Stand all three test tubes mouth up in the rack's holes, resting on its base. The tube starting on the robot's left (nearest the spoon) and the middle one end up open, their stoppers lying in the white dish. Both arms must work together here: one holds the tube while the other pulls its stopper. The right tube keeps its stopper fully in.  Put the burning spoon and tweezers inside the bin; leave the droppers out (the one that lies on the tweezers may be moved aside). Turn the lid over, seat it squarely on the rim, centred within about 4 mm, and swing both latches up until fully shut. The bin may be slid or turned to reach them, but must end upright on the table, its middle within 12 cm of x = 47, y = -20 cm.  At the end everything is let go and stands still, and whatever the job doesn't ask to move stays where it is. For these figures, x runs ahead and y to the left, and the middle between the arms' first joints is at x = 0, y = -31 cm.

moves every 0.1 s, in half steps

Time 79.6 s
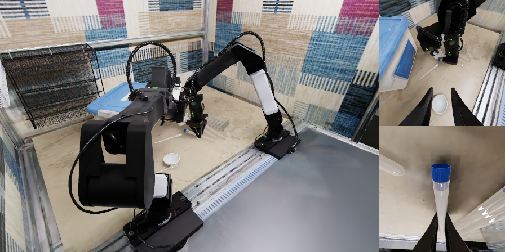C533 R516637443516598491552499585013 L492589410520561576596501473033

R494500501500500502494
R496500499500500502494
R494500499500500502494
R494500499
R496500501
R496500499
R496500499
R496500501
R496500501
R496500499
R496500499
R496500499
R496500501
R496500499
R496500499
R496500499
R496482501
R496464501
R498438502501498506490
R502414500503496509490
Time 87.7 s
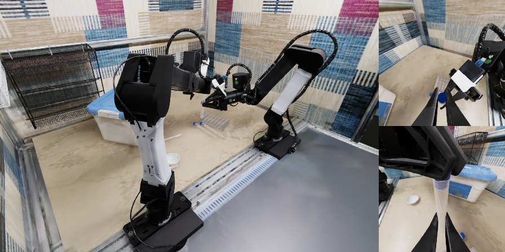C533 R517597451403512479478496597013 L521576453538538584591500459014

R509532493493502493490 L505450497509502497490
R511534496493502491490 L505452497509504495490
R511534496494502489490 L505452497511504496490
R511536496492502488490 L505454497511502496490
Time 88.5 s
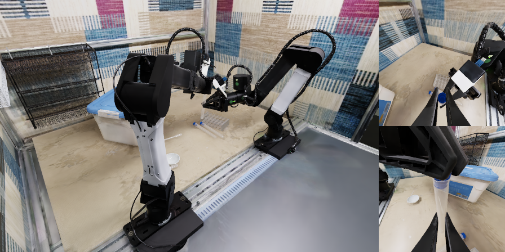C533 R518598450403512478477496597013 L522577452538541583591500458014

R506524499493502491490 L499448504515500494490
R506524499493502491490 L499448504515500494490
R504524501493502491490 L499450504515500494490
R504524501493502491490 L499450504515500494490
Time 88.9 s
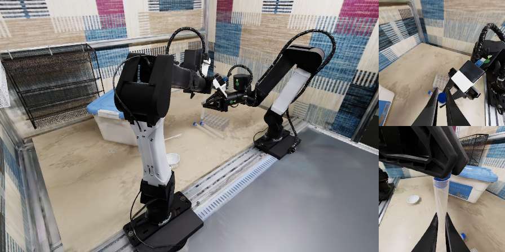C533 R518598449403511478477495597013 L522576451539541582590499457014

R504524501492502488490 L499454504515500496490
R504524501492502488490 L499460506513500496490
R506530501490502486490 L499466506513498496490
R504526501492502488490 L499482506508498499490
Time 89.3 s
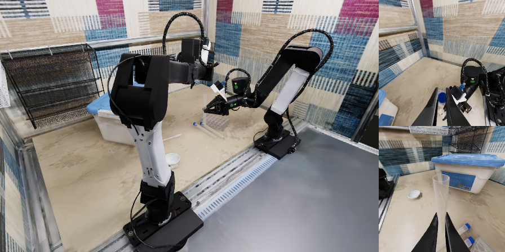C533 R520606449404521479480505598013 L523554452542518589590503457014

R493474503507500509490 L498584500476498508490
R487448504513498520490 L500672510451498516490
R487448504513496520490 L502686511444498517490
R487452504513496518490 L502658502451500516490
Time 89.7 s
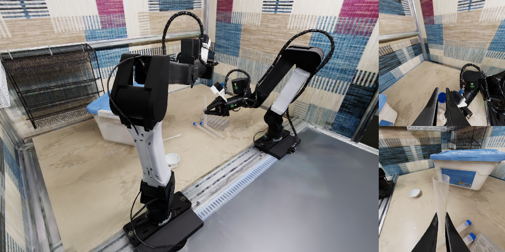C533 R520606450404521480481505598013 L523559453542521588590502457014

R489460502511496516490 L499606494463500512490
R494470499508496514490 L495558491476500508490
R499484496505496509490 L495532491487500506490
R499492496 L497522493489500504490
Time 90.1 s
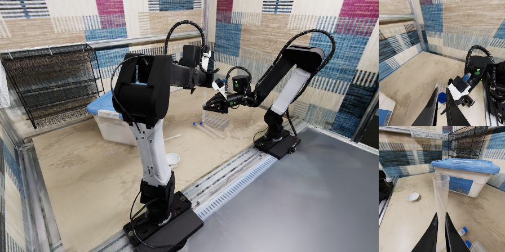C533 R519601450403516480480500598013 L523568453541532586590500457014

L499514496493500503490
R500506498 L498508498
R500508500
R500508500
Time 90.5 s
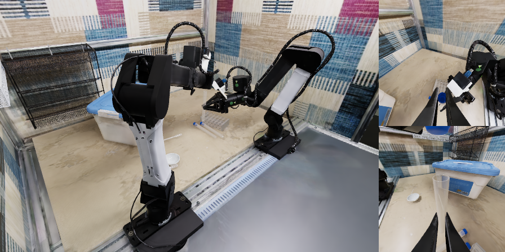C533 R519601450403515479479499598013 L523570452541535585590500457014

R502506500 L500494500
R502504500 L500494500
R502504500 L500496500
R502504500 L500496500
R500504500 L500496500
R500504500 L500496500
R502504500 L500496500
L500496500
R500504500 L500496500
L500496500
L500496500
L500496500
L500496500
R507502517500504498490 L493502491496498501490
R512500535500506498490 L485510479489494502490
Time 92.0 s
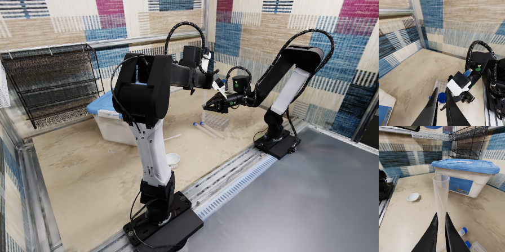C533 R519602451403516481480501598013 L522570452540535585590500457014

R523496571500510498490 L462528449473488506490
R527488594504510501490 L443546419458482509490
R530482609506510501490 L425570392441476512490
R533486607504506501490 L410594375429470514490
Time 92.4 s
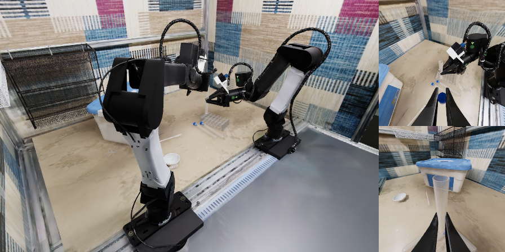C533 R524600469402516493493501600013 L515573442533548581593498464014

R530494586504502501490 L406624373422468515490
R525500569502500500490 L407646369420468517490
R517518541 L412660372420470515490
R511528528502494500490 L418660373424472516490
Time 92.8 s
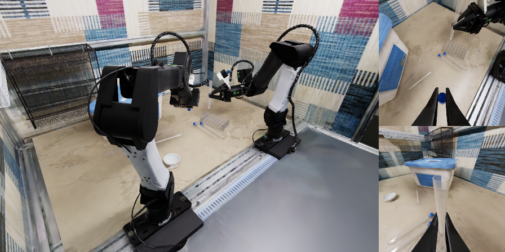C533 R528602482401517497498503600013 L502590425517574564598496479014

R507536517504494501490 L421652377431472515490
R502532512508496503490 L423646377435474513490
R499510508513496506490 L432626389441476512490
R497496504513496506490 L438608400447478511490
